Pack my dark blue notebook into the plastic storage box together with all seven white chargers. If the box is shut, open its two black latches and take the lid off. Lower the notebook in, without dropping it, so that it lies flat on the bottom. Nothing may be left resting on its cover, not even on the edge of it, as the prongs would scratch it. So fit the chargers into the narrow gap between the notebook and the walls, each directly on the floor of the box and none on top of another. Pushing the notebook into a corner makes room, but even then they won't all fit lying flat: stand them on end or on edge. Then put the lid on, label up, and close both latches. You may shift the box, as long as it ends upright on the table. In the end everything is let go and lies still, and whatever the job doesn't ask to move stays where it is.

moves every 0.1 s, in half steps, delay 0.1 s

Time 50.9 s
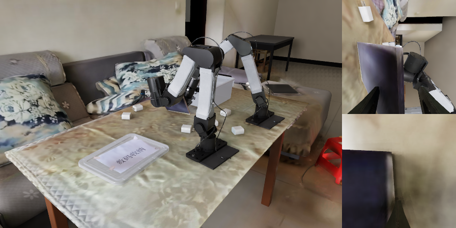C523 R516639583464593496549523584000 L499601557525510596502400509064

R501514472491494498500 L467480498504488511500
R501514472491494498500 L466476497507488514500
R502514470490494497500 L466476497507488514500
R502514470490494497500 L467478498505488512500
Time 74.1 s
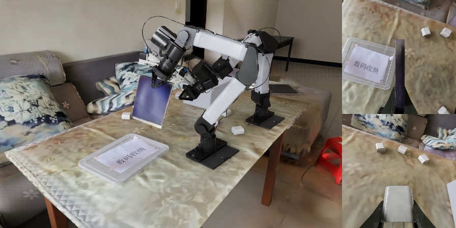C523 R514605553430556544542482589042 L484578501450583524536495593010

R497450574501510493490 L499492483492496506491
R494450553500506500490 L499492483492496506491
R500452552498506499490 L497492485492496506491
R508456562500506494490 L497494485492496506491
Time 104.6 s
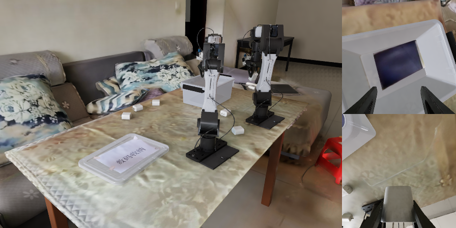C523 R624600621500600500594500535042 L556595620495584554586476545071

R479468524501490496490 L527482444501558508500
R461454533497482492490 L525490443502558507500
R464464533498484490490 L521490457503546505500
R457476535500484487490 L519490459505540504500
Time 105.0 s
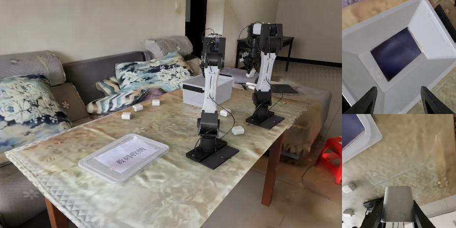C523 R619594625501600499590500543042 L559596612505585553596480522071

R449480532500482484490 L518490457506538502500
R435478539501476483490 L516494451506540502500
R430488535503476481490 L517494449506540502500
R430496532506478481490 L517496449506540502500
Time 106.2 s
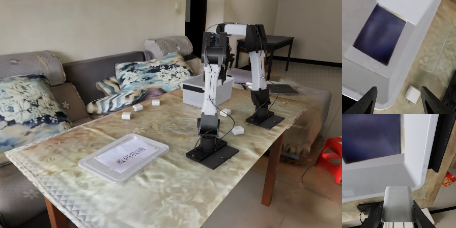C523 R587597634519598501567486573042 L565603594523583550596489475071

R487548510493494481490 L511514441508536499500
R500552506489496482490 L512516439510538501500
R516550503487498481490 L514530431510540501500
R520548501487500484490 L510534433506536500500
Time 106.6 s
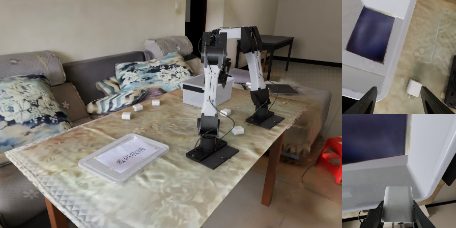C523 R585604634526596494564487575042 L567605587530579553590495456071

R520552501486498483490 L511552423500536500500
R521548500487498484490 L515570415497538500500
R523544501489498485490 L517580409493536499500
R521544503490498487490 L519596403488536498500
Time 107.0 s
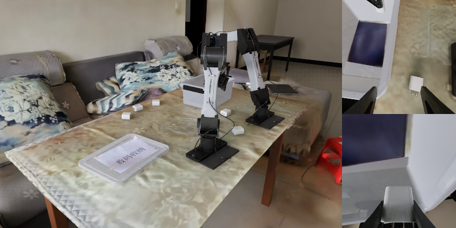C523 R586611634531594487564489576042 L567605581535574558582505443071

R520540501492498488490 L519614401484534497500
R516530500493496489490 L517610409474526496500
R517526499495496490490 L517614409467522496500
R516530500497496492490 L520628415461518493500
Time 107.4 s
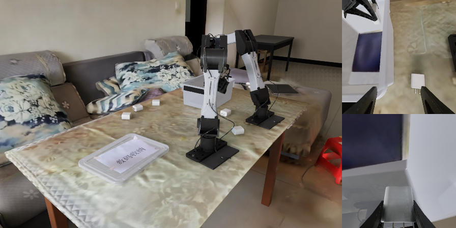C523 R587614634533593485564489576042 L567606578539568562575516436071

R514528499497496492490 L519626416460516492500
R515522497497496492490 L519624416455512491500
R515516497497496492490 L519616416454510489500
R515514497497496492490 L519616416451510490500
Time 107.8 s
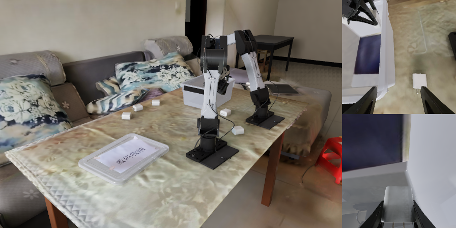C523 R587616635533593485564489576042 L567607578539566564573519435071

R514514499497496492490 L520616418451510490500
R514522499498496493490 L522628416451510490500
R514522499498496493490 L522628416451510490500
R515520497497496492490 L523628414451510490500
R515514497497496492490 L522628413451510490500
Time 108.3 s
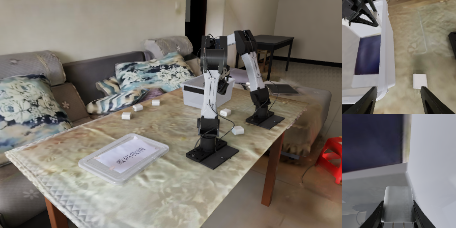C523 R587617635533593485564489576042 L567607578540566564573520435071

R514514499497496492490 L522628413451510490500
R514514499497496492490 L522626413448510490500
R514514499498496493490 L522626413448510490500
R513514500498496493490 L522626413448508490500
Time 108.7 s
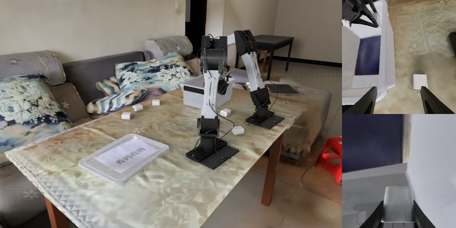C523 R587617635533593485564489576042 L567607579540565565573521434071

R514512499498496493490 L522626413448508490500
R514512499498496493490 L522626413448508490500
R514512499498496493490 L522626413448508490500
R514512499498496493490 L522626413448508490500
R514512499498496493490 L522626413448508490500
R511510499497498495490 L522626413448508490500
R500500500500500500490 L500500500500500500500
R500500500
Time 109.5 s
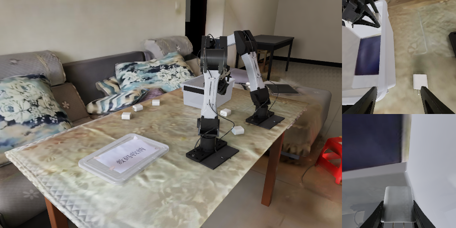C523 R588618634535592485563489577042 L567607579540565565573521434071

L499522492493500499500
L501524490492500501500
L502524488490500499500
L501524490490500499500
L501524490490500499500
L501524490491500498500
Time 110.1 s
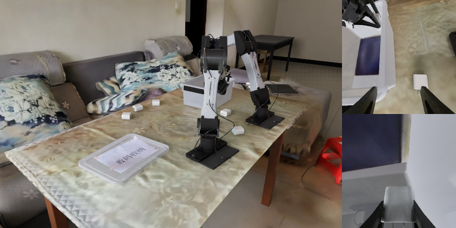C523 R588618634535592485563489577042 L567607579539565565573521434071

L502524488491500498500
L502504488493500499500
L503470487497500500500
L503452487501500498500
L503456490
L504460498508502497500
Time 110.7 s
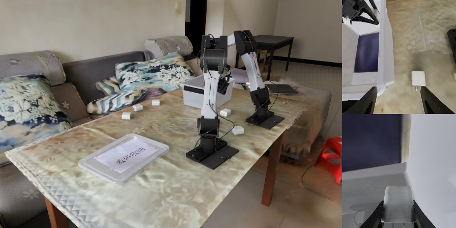C523 R588618634535592485563489577042 L567605577538568563573520434071

L504468501507502495500
L506472500507502495500
L506472500507502495500
L506474500507502495500
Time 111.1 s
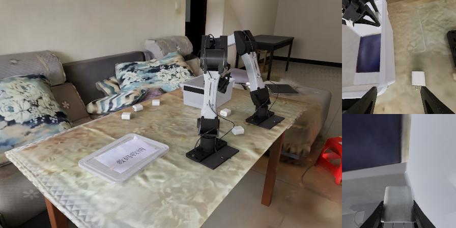C523 R588618634535592485563489577042 L567604577538568563573520434071

L506472500507502495500
L506474500507502495500
L506472500507502495500
L506472500507502495500
L506474500507502495500
L506474500507502495500
L506472500507502495500
L506474500507502495500
R499500492501498498490 L506474500507502495500
R500508476500494497490 L506474500507502495500
R500510469500492497490 L506474500507502495500
R498506477500494497490 L506472500507502495500
R493500489501494498490 L506476500505502497500
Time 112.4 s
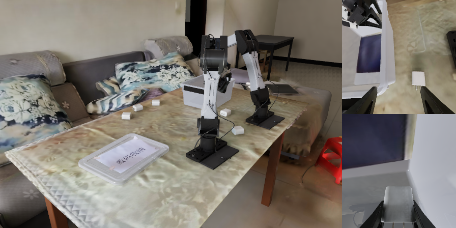C523 R589619631536592485562489578042 L567603577538567564573521435071

R494500498 L506484502
R494500498 L504490501
R494500498 L506492500
R494500498 L506492500
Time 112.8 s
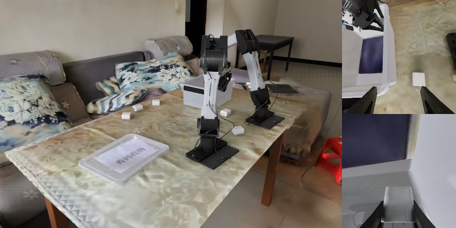C523 R589619631535592485562489578042 L567602577538566564573521435071

R494500498 L506492500
R494500498 L506492500
R496500499 L506492500
L506492500
L504494498
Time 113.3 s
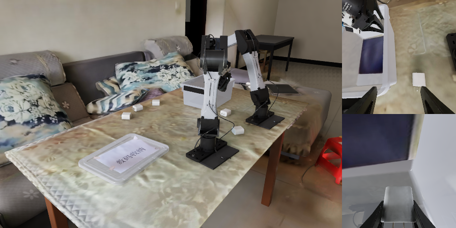C523 R588619630536592486561489579042 L567602577538566564573522435071

L504496498
hold
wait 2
L501478498
L503458497498502496500
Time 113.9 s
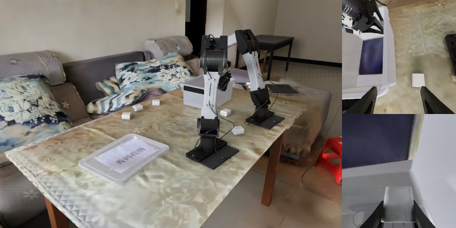C523 R588619630536592486561488579042 L567601577539567563572520434071

L507480482488504495491
L509512468477504493491
L506558463471504494494
L506578468475504495500
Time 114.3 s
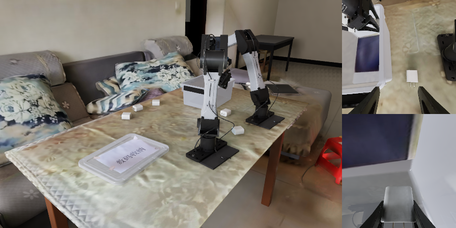C523 R588619630536592486560488579042 L568599572542571557571513431062

L504598467475504495500
L500602466474502496500
L498610469476500498500
L498606475480500499500
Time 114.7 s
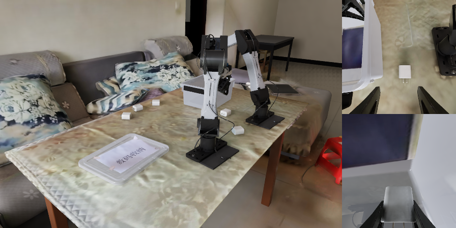C523 R588619630536592486560488579042 L569608569545573551570507429061

L496608471480500499500
L495590472482500500500
L497578479484500500500
L500570487487500500500
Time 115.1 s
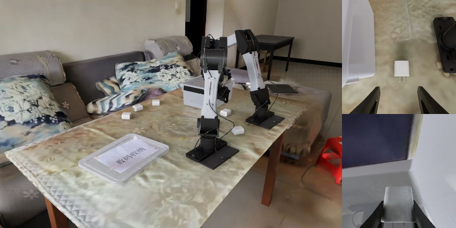C523 R588619630536592486560488579042 L570617568545575549570504429061

L499568486486498501500
L500566484486500501500
L503560487489500501500
L505558488489500501500
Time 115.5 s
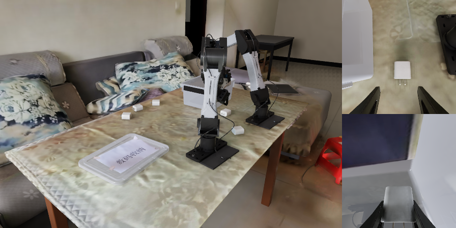C523 R588619630536592486560488579042 L570621570546574549570503429061

L503556484487500502500
L503554484487498502500
L502554486487498502500
L502556488489498504500
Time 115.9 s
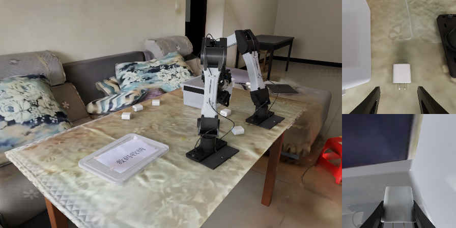C523 R588619630536592486560488579042 L572623570547574548570502428061

L496554486489498504500
L495550485489498504500
L492546482489498504500
L492546482488498505500
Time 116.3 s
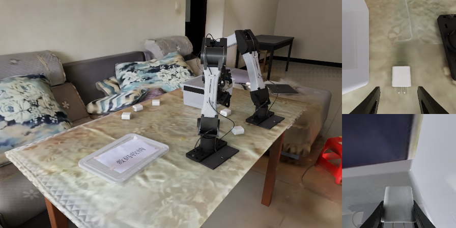C523 R588619630536592486560488579042 L573624571547574548570502428061

L492544482489498504500
L492544482489498504500
L492544482489498504500
L492544482489498504500
L492542482489498504500
L492542482490498505500
L492542482490498505500
L492542482490498505500
L492542482489498504500
L492542482489498504500
L493536484490498505500
L493530486492498503500
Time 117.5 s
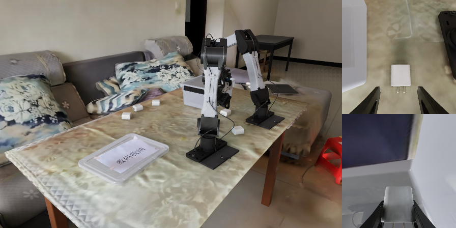C523 R588619630536592486560488579042 L573626570547575547570501428061

L493530486492498503500
L493530486492498503500
L493530486492498503500
L493528486492498503500
L493530486492498503500
L493528486492498503500
L493530486492498503500
L493528486493498505500
L493528486493498505500
L492538482490498505500
L488544480489498504500
L487548478488498505500
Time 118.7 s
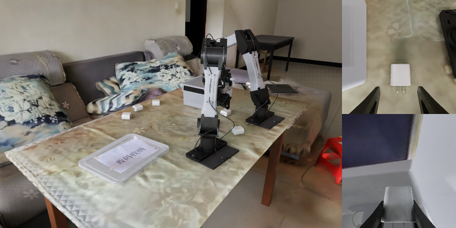C523 R588619630536592486560488579042 L573627570546576546570501429061

L488544480490498505500
L489534485492498503500
L490530487493498505500
L494516495496498502500
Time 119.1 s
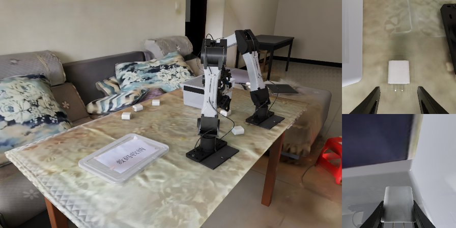C523 R588619630536592486560488579042 L573629569546577545570500429061

L496504499499500502500
L496506499
L496506499
L496504499
L496506499
L496506499
L496506499
L496506499
L496506499
L496506499
L497504500
L498504499
L498504499
L498504499
R501504498 L500508503
R503508497 L503510508
R507518495 L508518518500498500500
R512528489 L514518527
R518534482 L518516531
